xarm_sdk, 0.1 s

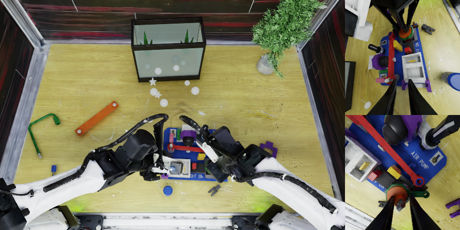R 191 -158 62, 21 14 -97, 67 -75 4, 31. L 199 -1 87, 22 -66 -72, -91 13 -39, 22. Camera 4 -5 857, 42 -1 -91, 0 -100 1
right.set_servo_cartesian([190.8, -157.7, 62.2, 177.6, -14.4, 42.4])
right.set_gripper_position(295)
left.set_servo_cartesian([198.6, -1.4, 87.0, -151.3, -35.3, -115.4])
left.set_gripper_position(206)

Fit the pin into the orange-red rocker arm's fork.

right.set_servo_cartesian([180.9, -163.4, 76.7, 178.4, -12.7, 42.7])
right.set_gripper_position(294)
left.set_servo_cartesian([197.3, 58.6, 86.1, -157.5, -33.9, -102.2])
left.set_gripper_position(192)
